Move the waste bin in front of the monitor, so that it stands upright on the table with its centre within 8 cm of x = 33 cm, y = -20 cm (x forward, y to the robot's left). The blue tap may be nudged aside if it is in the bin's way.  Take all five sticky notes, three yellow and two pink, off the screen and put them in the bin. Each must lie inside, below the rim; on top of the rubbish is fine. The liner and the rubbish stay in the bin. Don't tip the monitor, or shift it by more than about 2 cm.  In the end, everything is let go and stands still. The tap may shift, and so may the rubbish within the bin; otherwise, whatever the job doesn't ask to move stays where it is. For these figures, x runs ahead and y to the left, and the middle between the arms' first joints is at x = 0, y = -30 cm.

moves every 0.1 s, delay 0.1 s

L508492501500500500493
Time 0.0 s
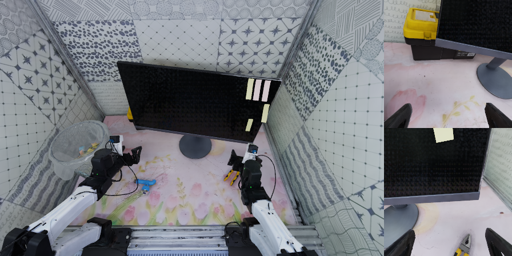C551 R555682358510530595598512486088 L422678363524537590597481483088

L516485501499500500493
L512469501493498502488
L502453502487495504491
L486449501481492506490
L479461495475491508494
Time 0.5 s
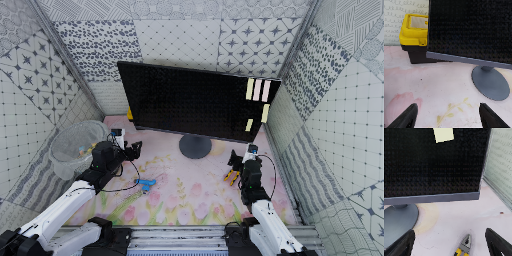C551 R555682358510530595598512486088 L425665365523540589597482483072

L475480489468492510492
L472489485465492511494
L465491481465491511492
L461491477465492511495
L456499474468493510495
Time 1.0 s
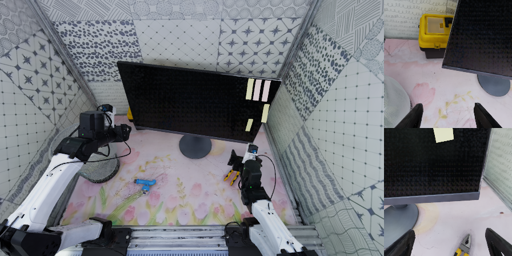C551 R555682358510530595598512486088 L418646367511564576599487497060

L457506472471495509500
L463513471475497507500
L474511475480499505500
L481509480485501504500
L485507485489502502500
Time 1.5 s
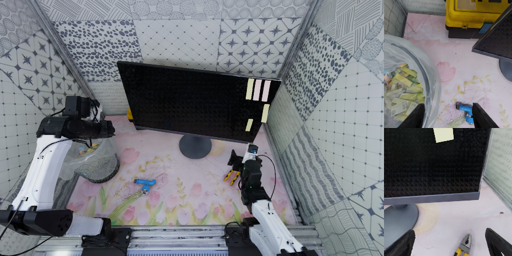C551 R555682358510530595598512486088 L403646362498583556600497509056

L486505488492502502500
L489503491494501501500
L491502493495501501500
L492502494496501500500
L491502495496501500500
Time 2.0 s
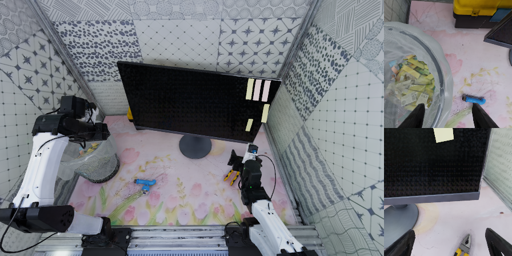C551 R555682358510530595598512486088 L397648359496587549600500509056

L491501495496501500500
L494501496497501500500
L497500497
L500499497
L500499497
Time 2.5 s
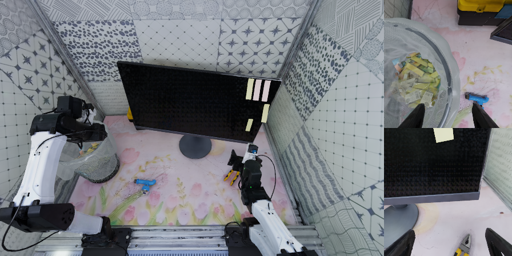C551 R555682358510530595598512486088 L395648358495588547600501510056

L500499497
L500499498
L500499498
hold
hold
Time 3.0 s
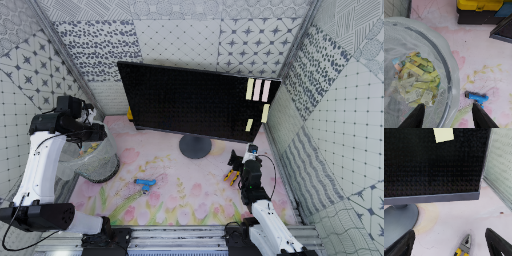C551 R555682358510530595598512486088 L395648358496589546600500509056

hold
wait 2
L499508504
L499516508
L499527513
L499532515
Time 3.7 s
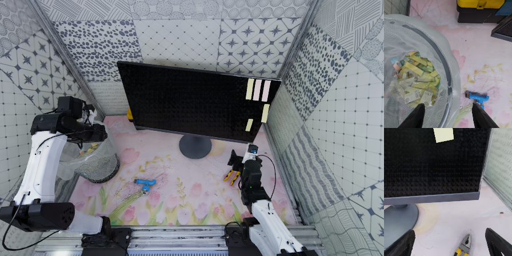C551 R555682358510530595598512486088 L395651358496589545600500509056

L500522514502501501500
L499517515504501501500
L499514516504501501500
L499517514
L499515512
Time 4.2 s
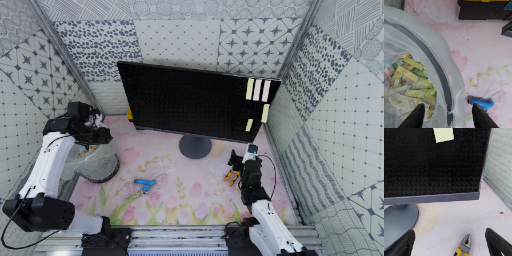C551 R555682358510530595598512486088 L395660362496590544600501508056

L500512509
L500511508
L500511507
L500513507
L500514506
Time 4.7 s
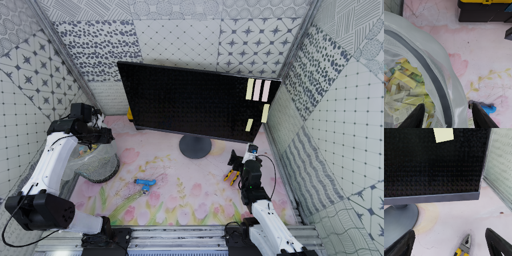C551 R555682358510530595598512486088 L394663365496589546600501508056

L500514506
L499511506
L500509504
L500507503
L500507502500500500460
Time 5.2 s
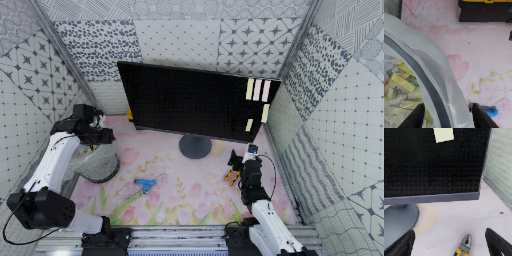C551 R555682358510530595598512486088 L394665366496589546600501508056

L500506501500500500460
L500506501500500500463
L500505500500500500483
L500503500500500500491
L500503500500499500491
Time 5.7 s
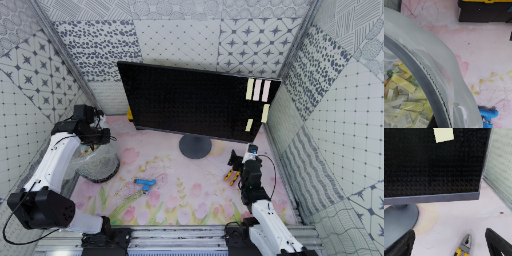C551 R555682358510530595598512486088 L394666366496589546600500507010

L500503500500500500491
L500503500
L500503500
L500503500
L500503500
L499503500
L500503500
L500503500
L500503500
L502495499
L503487499
L507473497500502500491
L510459496
L521450492502505501491
L532446489504507502491
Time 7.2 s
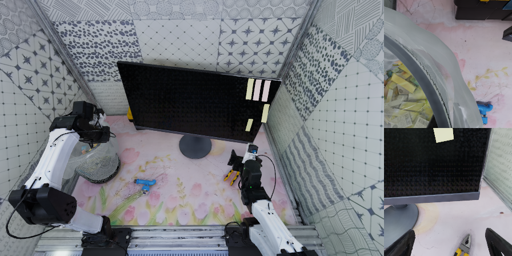C551 R555682358510530595598512486088 L397662366500591542600498506010

L540459486505509503491
L540474484503509503491
L537486482503508504491
L521485486504503504491
L520483487506503505491
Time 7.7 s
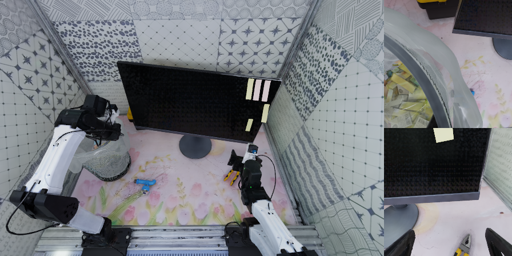C551 R555682358510530595598512486088 L415654362509591540599495490010

L521480487508503505491
L528480485509505505491
L521480487509504503491
L520480488509504503491
L521481488509504503491
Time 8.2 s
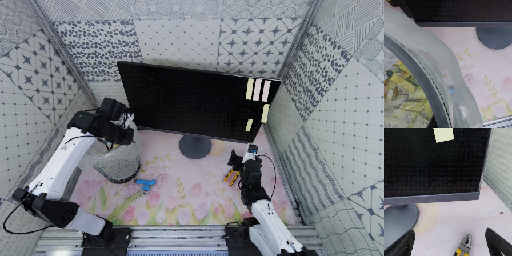C551 R555682358510530595598512486088 L429655357512592538598496479010

L528481486509505503491
L522481489508504502491
L521481489508503502491
L521481490509504502491
L528481489509505502491
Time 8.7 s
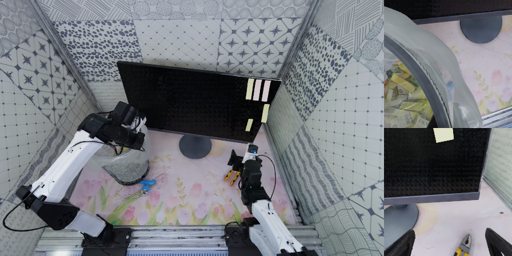C551 R555682358510530595598512486088 L442655352516592537595496469010

L522480493509504501491
L523481495509504501491
L525482497509504501491
L532483495509506502491
L525483496508505501491
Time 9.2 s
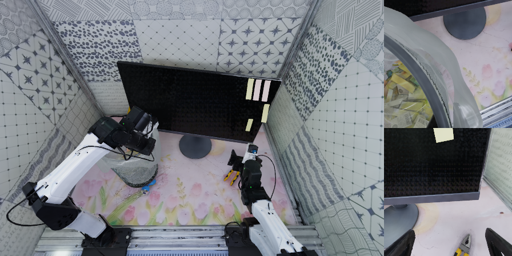C551 R555682358510530595598512486088 L455654346520591535591496458010

L525483497508504500491
L526483497509504500491
L533483495509506500491
L527483496509505500491
L527483497508505499491
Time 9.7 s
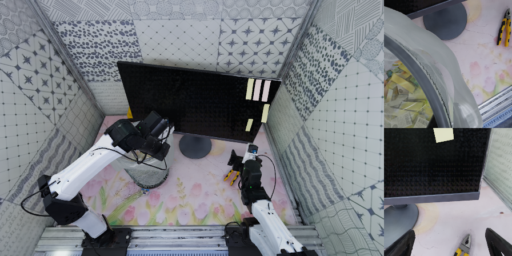C551 R555682358510530595598512486088 L469655341524592533585497448010

L527483498508505499491
L535483496509508499491
L527484496509506499491
L528486495508506499491
L529485497508507499491
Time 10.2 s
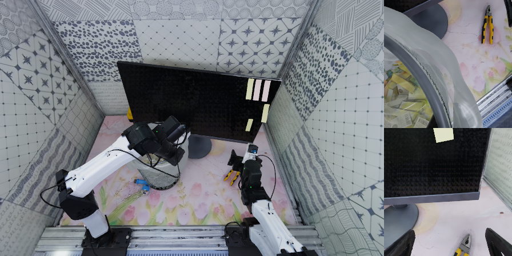C551 R555682358510530595598512486088 L482656337527592530579496439010

L535484496508508498491
L533495495508508498491
L526506495508507499491
L513513499508505499491
L505517503508503499491
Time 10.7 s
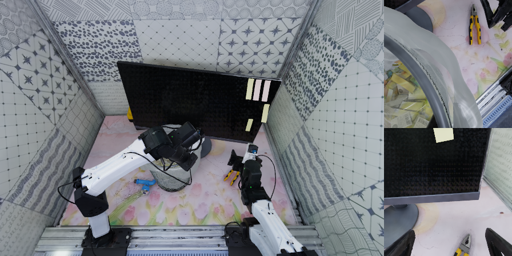C551 R555682358510530595598512486088 L494660333530592527573497431010

L502503506508501497491
L492494507507500496491
L487494507505500497491
L486494506504500498491
L483493506503500499491
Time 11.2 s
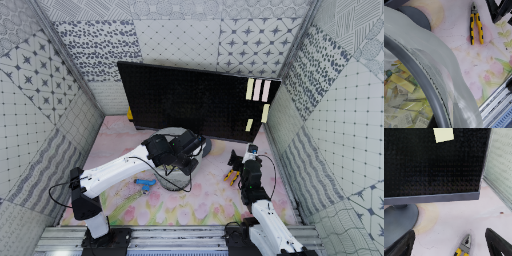C551 R555682358510530595598512486088 L495666334532590530571499429010

L483493506
L481493504
L482493503
L484495501
L487498500
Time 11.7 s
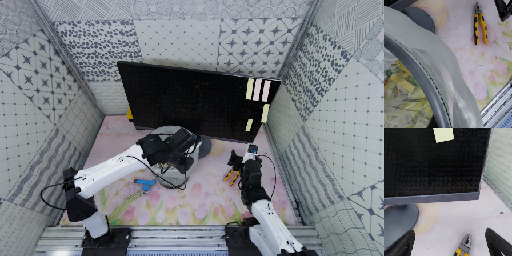C551 R555682358510530595598512486088 L491666336533589531570499429010

L488501500
L490503500
L491503501
L493504502
L493504502
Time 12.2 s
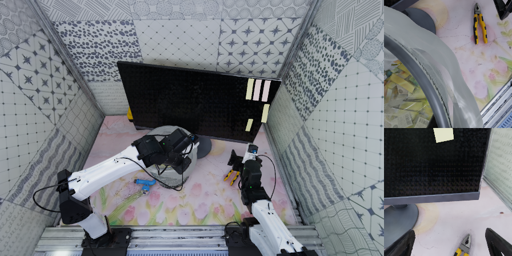C551 R555682358510530595598512486088 L489666335534588532570499428010

L493504503
L493504502
L493504502
L493504502
L493504503
L493504503500498502536
L493504502500498502536
L494503502501498502526
L497498500
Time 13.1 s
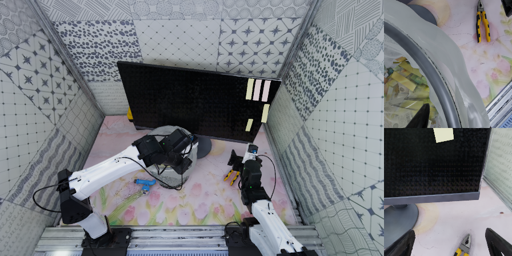C551 R555682358510530595598512486088 L488667336533589531571499429044

L499496500
L499495500
R502490498 L498485498
R503480495500501498500 L497475496
R505458492501501497500 L494457494
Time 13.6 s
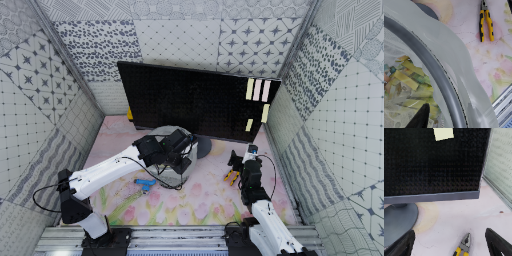C551 R556682357510530595598512486088 L487667336531589533571501430045

R508440492502502495500 L493445492
R512434492500503494488 L482448490500501499500
R514439491497503494488 L471460488
R514454493494503494480 L460483490498502504500
R512463494493502495486 L454488492500502501500
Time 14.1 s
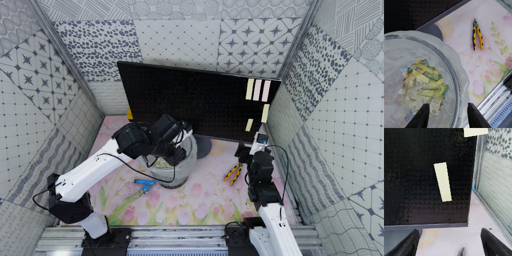C551 R559654355514522597598509484073 L483646335536586537572500430045

R509469497493501495493 L450490495502502498500
R509469500493501496483 L452489496503504495500
R508466502495501496483 L458491498504505494500
R508463502496501496491 L463494501504506494500
R505475500497500497500 L481496500503506495500
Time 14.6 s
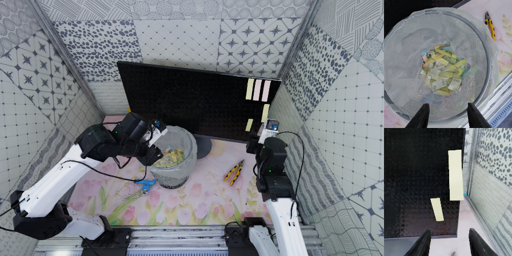C551 R563637355518525595598504480047 L460643335535585540573502432045

R505480500498500497489 L482495501504507494500
R505484500497500498489 L478495501504507493500
R505476501498500498494 L467495502505506493500
R503478501 L478491500505506493500
R501488499 L481491498505508493500
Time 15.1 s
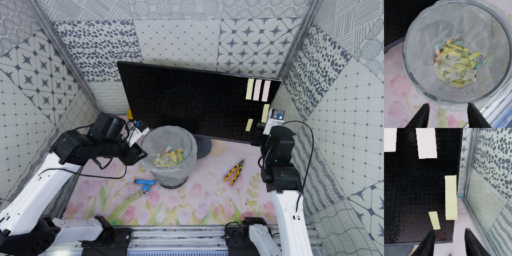C551 R565628357520526594598501479036 L445643336538582544574501433045

R501498498 L480494500505509493500
R501500499 L470496502504508493500
R501498499 L481494500504508494500
R500496500 L484492497505510494500
R500496500 L484496495504511494500
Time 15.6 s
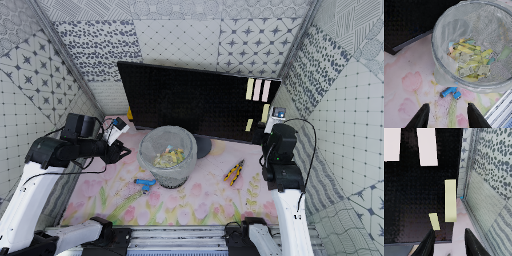C551 R565628356520528594598500480036 L432641338542577548574501433045

R501496500 L478497496503509494500
R501498500 L482497495503510494500
L496496493503511494500
L499496493502511494500
L500497495502509494500
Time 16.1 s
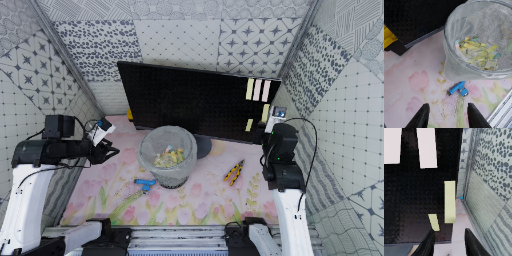C551 R566627356520527594598500480036 L421641338545574550573502432045

L497497496501507494500
L499497497501507495500
L500498498500507495500
L500497499501506495500
L500495499501506494500
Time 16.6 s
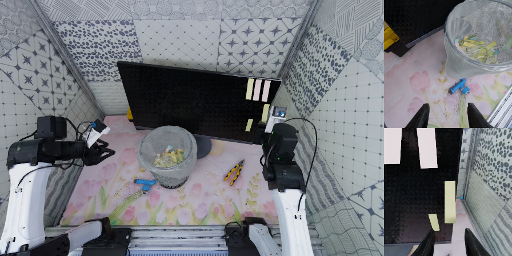C551 R566627356520527594598500480036 L417641338548572550571502430045

L500494499502505494500
L503494499501505495500
L506493499501505495500
L507493499501505495500
L507493500501504495500
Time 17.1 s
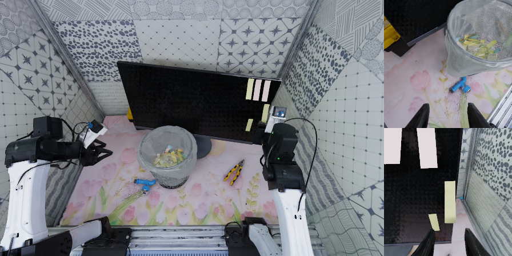C551 R566627356520527594598500480036 L415642337549572549570501428045

L506493500501504495500
L507493500501503496500
L505494500501503496500
L504496499501502497500
L503498500
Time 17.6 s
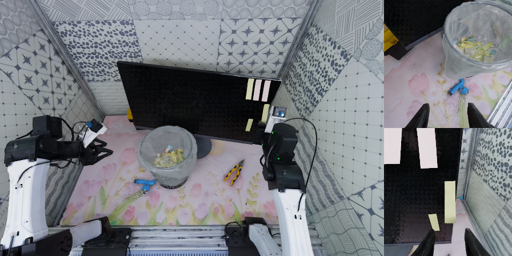C551 R566627356520527594598500480036 L416640338553570549568500427045

hold
hold
hold
hold
R502503508
R504506516500499500500
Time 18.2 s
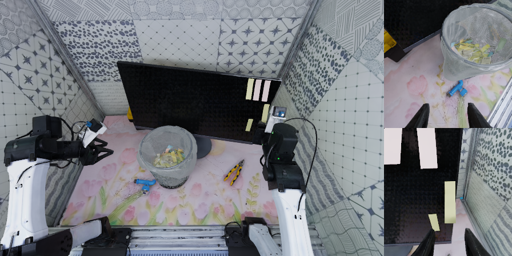C551 R566627357520527594598500480036 L416640337554568548567499426045

R505509521
R504510521
R502511519
R502509514
R502508509
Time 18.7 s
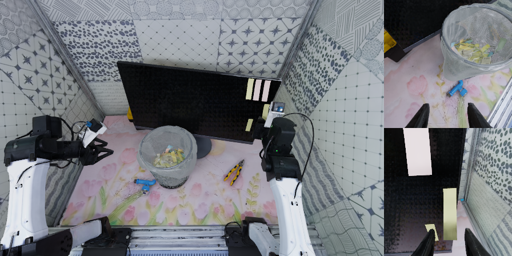C551 R567628364519527594598500480036 L416640337554568548567499426045

R502510508
R501512509
R502513510
R502514510
R502513509
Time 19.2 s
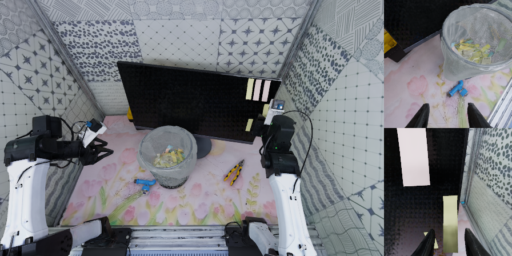C551 R568628367519525595598501480036 L416640338554568549567499426045

R501512506
R501510504
R501510502
R501510502
R500511501498499500495
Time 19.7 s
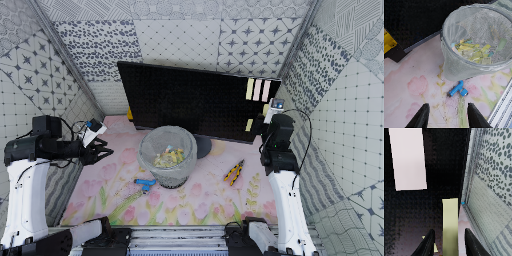C551 R568628369519525595598501480036 L416640338554568549567499426045

R500511501498499500495
R500511501498500500494
R500506500499500500494
R500502500500500500494
R500500500500500499494
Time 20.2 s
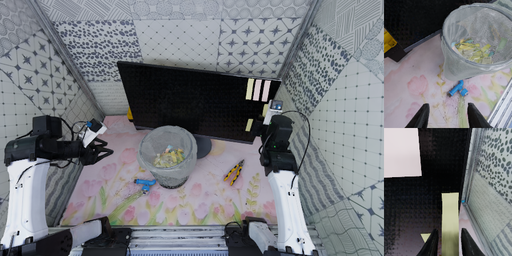C551 R568631369518527595598500481026 L416640338554569549567499426045

R500500500500500500494
R500500500500500500494
R500500500500500500494
R500500500500500500494
R500500500500500500494
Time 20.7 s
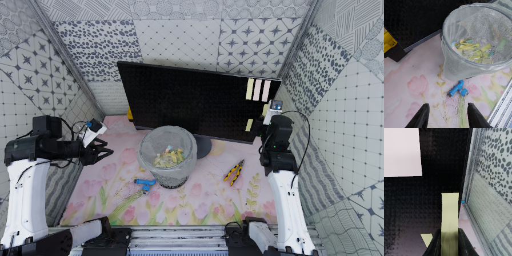C551 R568631369518526595598500481018 L416640338554569549567499426045

R500500500500500500495
R500500500500500500495
R500500500500500500507
hold
hold
hold
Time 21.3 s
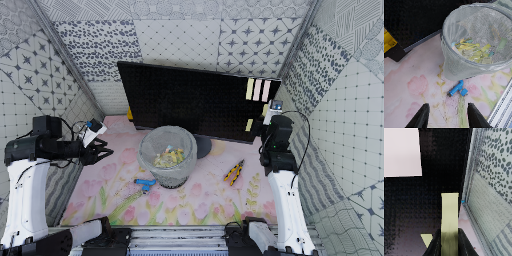C551 R568631369518526595598500481018 L416640338554569549567499426045

R497501489498498500500
R494501478497497499500
R482502470493493498500
R471504467491490498500
R469507473489490498500
R463509481488489498500
R461507486488490497500
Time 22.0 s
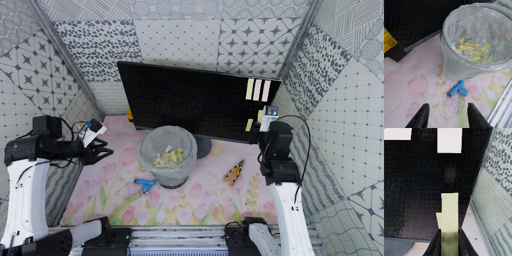C551 R560632360510532594600497491018 L416640338554569549567499426045

R458507488488490496500
R472505491490495497500
R475507491490496497500
R473507491490496497500
R464506490489493497500
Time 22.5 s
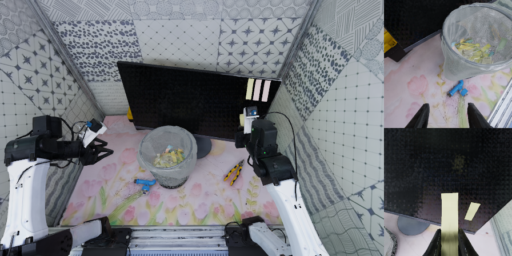C551 R544634358496543590599493507018 L416640338554569549567499426045

R474503492491496498500
R476504491491497497500
R473505491490496497500
R463505490489493497500
R474504492491496498500
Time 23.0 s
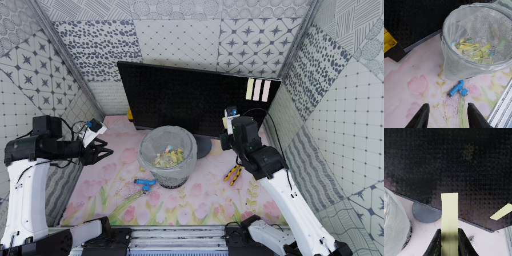C551 R528636356486553584597491521018 L416640338554569549567499426045

R475505491491496497500
R473505490490495497500
R464504490489493497500
R474504492491495497500
R475506491490495497500
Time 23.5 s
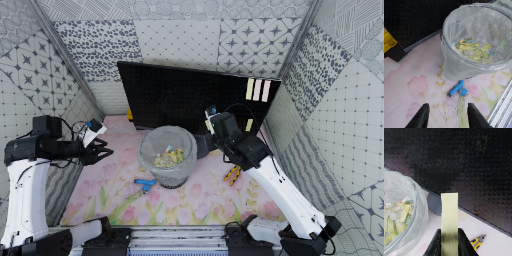C551 R513638354478562575594491534018 L416640338554569549567499426045

R472506490490494497500
R463504490489492497500
R471506491490494497500
R472508490490493497500
R470508488489493497500
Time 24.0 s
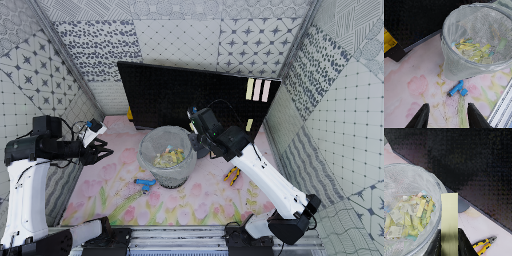C551 R499640353473570566589492545018 L416640338554569549567499426045

R461506487488490497500
R470507489490493497500
R472513488489493496500
R473516487488492495500
R464516488487490496500
